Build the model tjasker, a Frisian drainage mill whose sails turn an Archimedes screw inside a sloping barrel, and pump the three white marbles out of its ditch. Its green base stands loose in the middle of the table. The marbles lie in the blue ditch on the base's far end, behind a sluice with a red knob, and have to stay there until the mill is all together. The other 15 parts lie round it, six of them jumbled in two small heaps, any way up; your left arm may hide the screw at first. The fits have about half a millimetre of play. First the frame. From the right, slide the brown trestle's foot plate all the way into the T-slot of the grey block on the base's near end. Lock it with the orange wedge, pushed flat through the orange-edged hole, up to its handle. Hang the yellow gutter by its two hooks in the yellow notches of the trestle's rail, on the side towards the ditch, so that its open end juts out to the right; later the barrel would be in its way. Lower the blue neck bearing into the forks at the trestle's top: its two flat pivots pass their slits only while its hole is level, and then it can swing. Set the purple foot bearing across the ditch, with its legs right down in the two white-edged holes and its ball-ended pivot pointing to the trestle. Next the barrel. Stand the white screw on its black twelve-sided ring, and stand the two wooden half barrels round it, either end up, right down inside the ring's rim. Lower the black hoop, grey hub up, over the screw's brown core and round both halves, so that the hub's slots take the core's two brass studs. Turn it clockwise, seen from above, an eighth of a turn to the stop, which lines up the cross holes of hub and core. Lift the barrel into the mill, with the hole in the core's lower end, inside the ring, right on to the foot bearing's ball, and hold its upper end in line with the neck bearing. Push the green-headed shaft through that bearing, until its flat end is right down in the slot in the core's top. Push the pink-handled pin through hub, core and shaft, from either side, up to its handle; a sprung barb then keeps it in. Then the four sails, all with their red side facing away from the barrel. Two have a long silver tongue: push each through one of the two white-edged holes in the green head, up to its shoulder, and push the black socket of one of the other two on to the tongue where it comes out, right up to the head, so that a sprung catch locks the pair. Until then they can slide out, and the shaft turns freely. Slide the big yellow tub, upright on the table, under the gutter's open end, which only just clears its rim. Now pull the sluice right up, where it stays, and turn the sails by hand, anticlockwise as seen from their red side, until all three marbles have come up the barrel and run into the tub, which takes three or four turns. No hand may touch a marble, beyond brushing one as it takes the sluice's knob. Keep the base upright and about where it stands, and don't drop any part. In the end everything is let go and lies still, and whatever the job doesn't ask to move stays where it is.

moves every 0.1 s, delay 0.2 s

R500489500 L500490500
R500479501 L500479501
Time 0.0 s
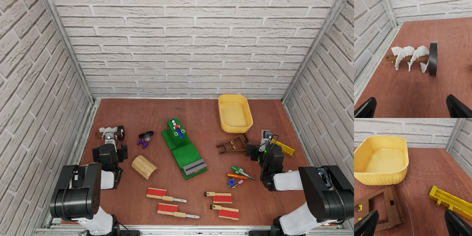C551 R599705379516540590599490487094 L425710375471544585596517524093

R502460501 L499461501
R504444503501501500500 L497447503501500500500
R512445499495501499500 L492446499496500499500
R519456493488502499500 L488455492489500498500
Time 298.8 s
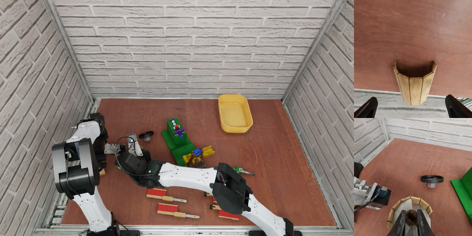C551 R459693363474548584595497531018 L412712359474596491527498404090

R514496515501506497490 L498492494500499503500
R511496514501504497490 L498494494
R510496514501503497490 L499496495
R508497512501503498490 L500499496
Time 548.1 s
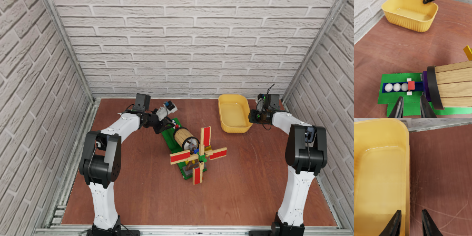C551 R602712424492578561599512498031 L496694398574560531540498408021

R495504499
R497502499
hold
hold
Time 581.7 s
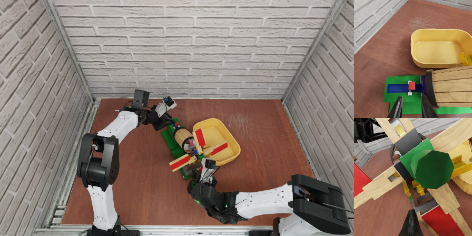C551 R522698342472540587593535513000 L496687398574559532541498409023

R531499511
R529493512
R528491514500497498500
R525493512499497498500
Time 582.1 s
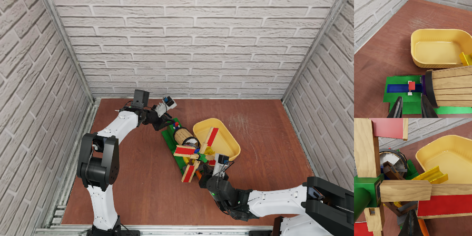C551 R533697347474538589592538511000 L496687398574559532541498409023

R522488513498497496500
R520487514497496493500
R512477516496497493500
R501466516497496495500
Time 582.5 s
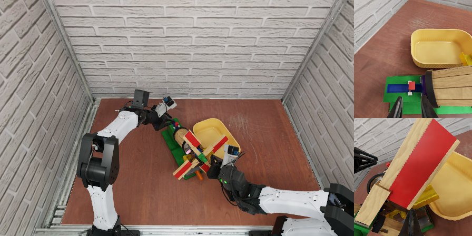C551 R541690354473535590591541511000 L496687398574559532541498409023

R486465510496495495500
R480471505495496494500
R472480498494497493500
R465487494494498493500
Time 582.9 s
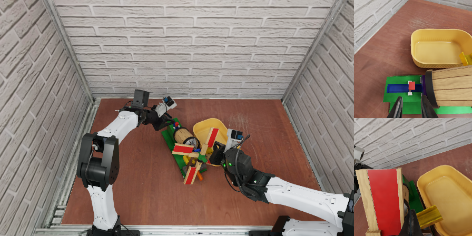C551 R540674361472533590590541513000 L496687398574559532541498409023

R462499486494499493500
R465505483495502494500
R478509486496504495500
R480513484496505495500
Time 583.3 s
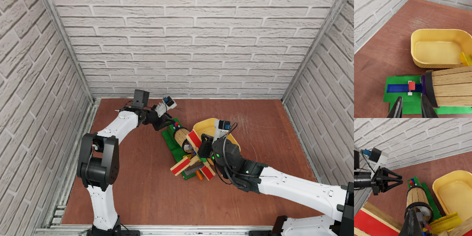C551 R526664360467535588590540518000 L496687398574559532541498409023

R479516482497505496500
R481516483498504497500
R483523480498504497500
R486528479499505498500
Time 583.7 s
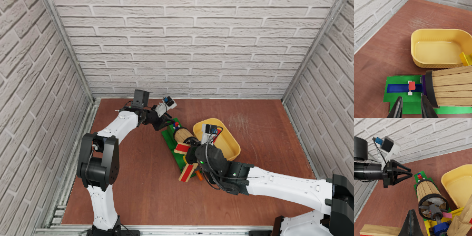C551 R516666355467537587591538518000 L496687398574559532542498409023

R488524481499505499500
R493530480500505499500
R498534481500505500500
R502533483500505500500
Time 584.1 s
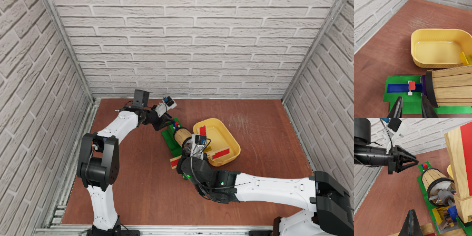C551 R509672349468539586592536518000 L496687398574559533542498409023

R509540484500504499500
R515543485500504499500
R516537487501504499500
R521535491501504500500
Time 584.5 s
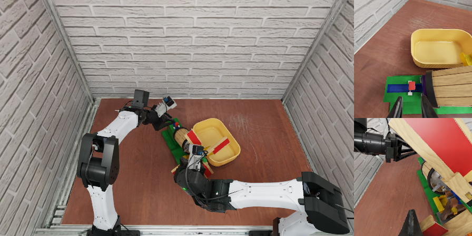C551 R508681344469539586592536517000 L496687398574559533542498409023

R528534495501504501500
R528530496501504501500
R534524501501504501500
R537516505502504502500
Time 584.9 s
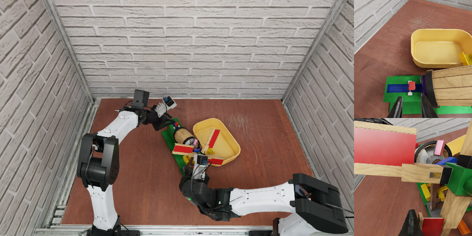C551 R514693341470540586592535516000 L496687398574559533542498409023

R535512506501503502500
R536505510
R536500512
R532500510
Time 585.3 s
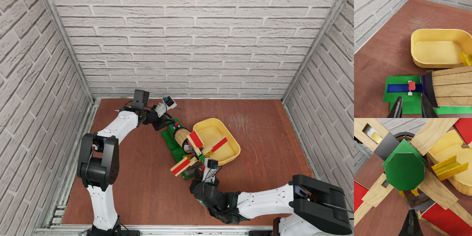C551 R524699342473540588593535513000 L496687398574559533542498409023

R530496511
R529493514
R526494512500498498500
R523488513499497497500
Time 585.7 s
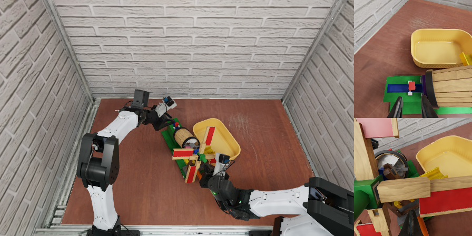C551 R534696348473538589592538512000 L496687398574559533542498409023

R521486515497497494500
R516477517497497494500
R505466517497496495500
R489466511496495495500
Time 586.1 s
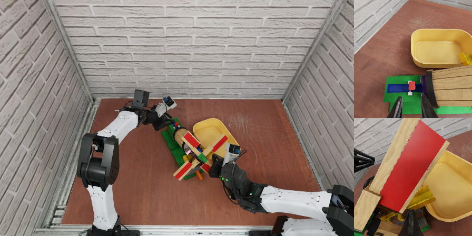C551 R542688355474536590591540511000 L496687398574559533542498409023

R481469507495495494500
R473477499495496493500
R468485495494498493500
R463498487493499492500
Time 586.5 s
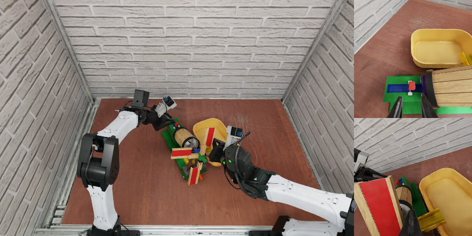C551 R538670362471532590590542514000 L496687398574559533542498409023

R464504485494501493500
R477508487495503494500
R480513485496504495500
R478515482497505496500
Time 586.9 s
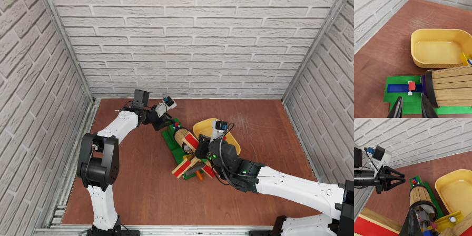C551 R524664360467536587590539518000 L496687398574559533542498409023

R480515483498505497500
R481521480498505497500
R485526479499505498500
R488523481499505498500
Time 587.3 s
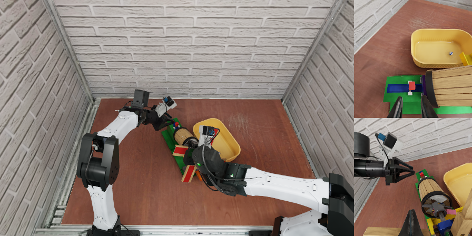C551 R514666354467538587591537518000 L496687398574559533542498409023

R492529481500504499500
R496533481500505500500
R500532483500505500500
R506538483500504499500
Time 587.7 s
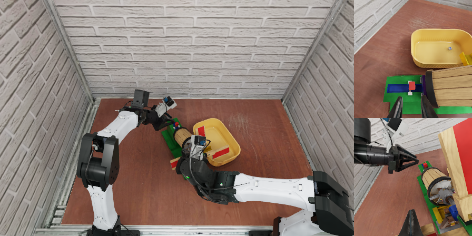C551 R509673348468539587592536517000 L496687398574559533542498409023

R511537486500504499500
R514535487501504499500
R511527490501504499500
R512523492501504500500
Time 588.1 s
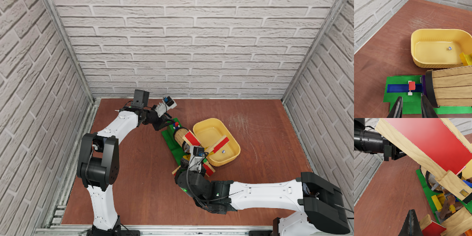C551 R508682344469539587592536517000 L496687398574559533542498409023

R513520494501504500500
R514520494500503499500
R514519495500503498500
R513517495500503498500
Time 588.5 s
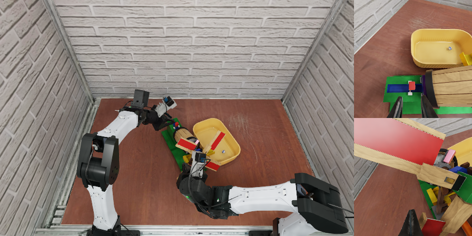C551 R510687342469538587591537516000 L496687398574559533542498409023

R513517496500503498500
R514516497500503498500
R515516498500503498500
R514515498500503498500
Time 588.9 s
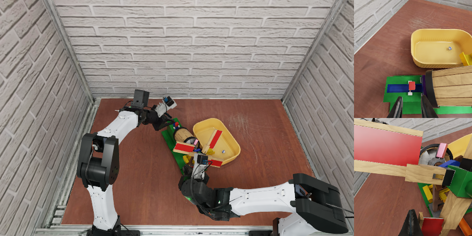C551 R512690341469538587591538516000 L496687398574559533542498409023

R512512498500503498500
R510509498500503498500
R510509498500503498500
R511509499500503497500
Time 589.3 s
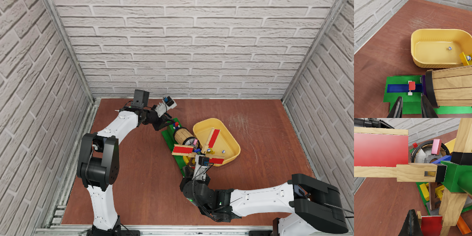C551 R513691341469538587591538516000 L496687398574559533542498409023

R511509499500503497500
R509508499500503497500
R507505499
R504503499
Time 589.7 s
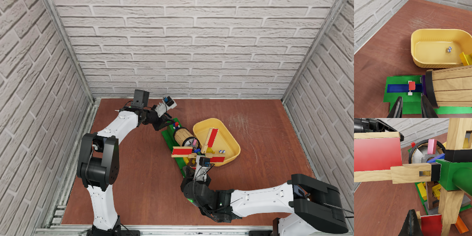C551 R514692341471539587592537514000 L496687398574559533542498409023

R503504499
R501503498
R500503498
R499502499
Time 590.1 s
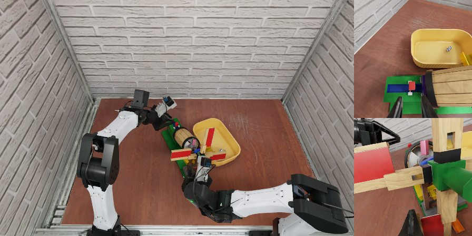C551 R516693341473538588592537513000 L496687398574559533542498409023

R499501499
hold
hold
R503504500
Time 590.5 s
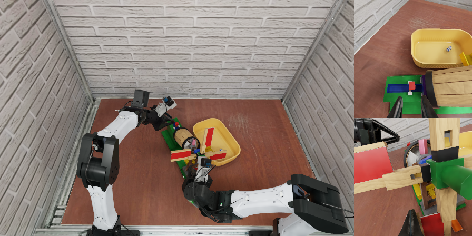C551 R516693341473539588593536512000 L496687398574559533542498409023

R507507500
R515512501
R520511504
R527506509501499504500
R530499514502499506500
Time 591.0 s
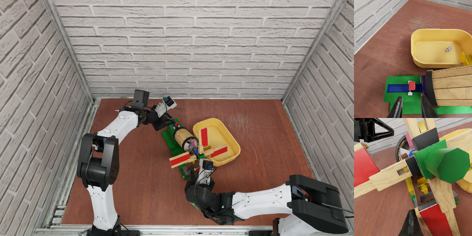C551 R520698340475541588594532512000 L496687398574559533542498409023

R531487520502498508500
R528480522502497508500
R519478519502496507500
R516471521502494505500
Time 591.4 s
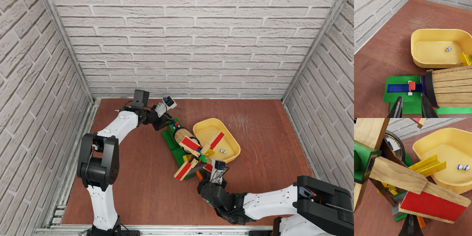C551 R533702344478542588595531509000 L496687398574559533542498409023

R516468524502494503500
R514458528501494502500
R507453526501493501500
R490448522500492500500
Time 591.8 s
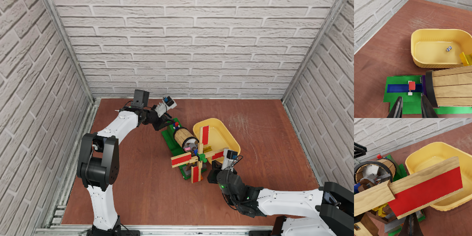C551 R543695352478540589593536507000 L496687398574559533542498409023

R481446519500492499500
R469450511499493499500
R463455505499494498500
R460469498498496498500
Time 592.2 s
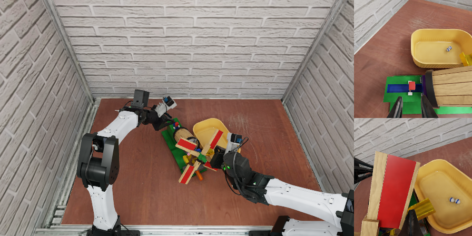C551 R541679360475538589592538510000 L496687398574559533542498409023

R459478492499497498500
R470485493
R472490491
R470491488501503502500
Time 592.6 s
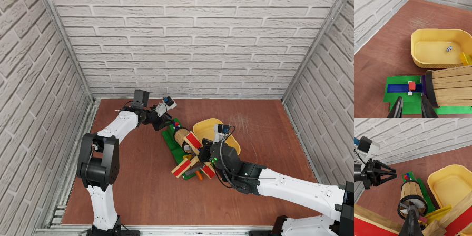C551 R528670359470540587592535515000 L496687398574559533542498409023

R471491488501503503500
R472497486501503504500
R474501485502503505500
R479503486502503504500
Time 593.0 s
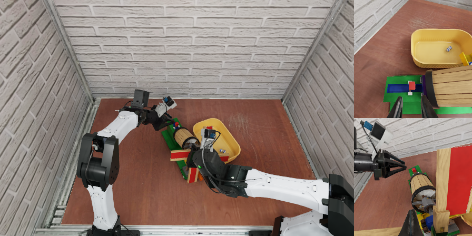C551 R518671354471542586593532516000 L496687398574559533542498409023

R482509486502503505500
R485512486502503507500
R488511487502503507500
R496520488502503506500
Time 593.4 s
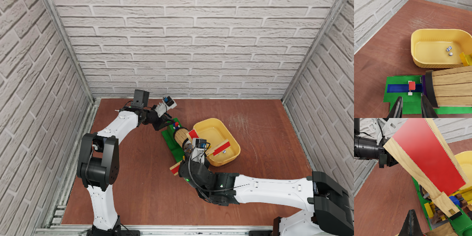C551 R511677347472542586594531515000 L496687398574559533542498409023

R502521490502503506500
R505521492502502506500
R502512495502502506500
R502506498502502507500
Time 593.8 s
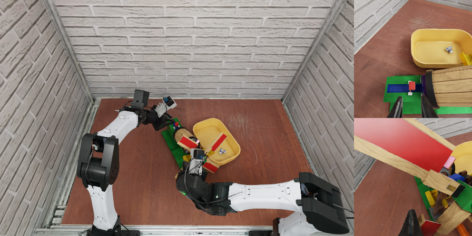C551 R511686342473542587594531515000 L496687398574559533542498409023

R502503499502502507500
R504505500502501506500
R503504500501501505500
R502502500501501505500
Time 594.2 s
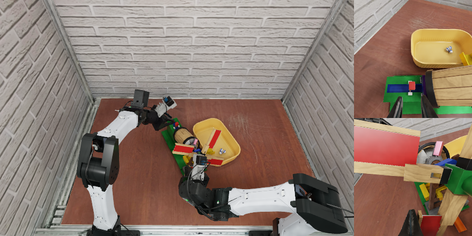C551 R513691341473541587594532514000 L496687398574559533542498409023

R502500501501501504500
R503501502501501504500
R504501502501501504500
R503499503501501504500
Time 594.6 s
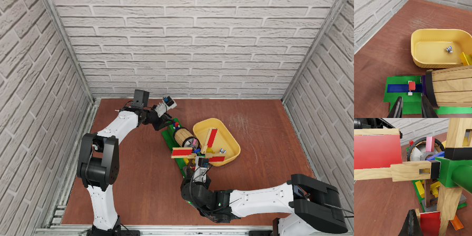C551 R514693340473541587593533514000 L496687398574559533542498409023

R502497504501501504500
R500494504501501504500
R499494504501501504500
R499494503501501504500
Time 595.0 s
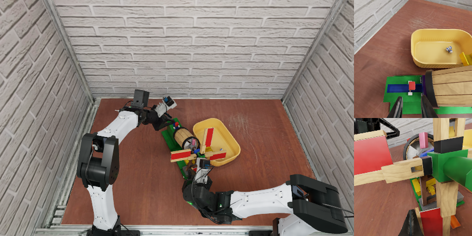C551 R516695340473541587594533514000 L496687398574559533542498409023

R499494504501501504500
R499494504501501504500
R499495503501501503500
R500496502
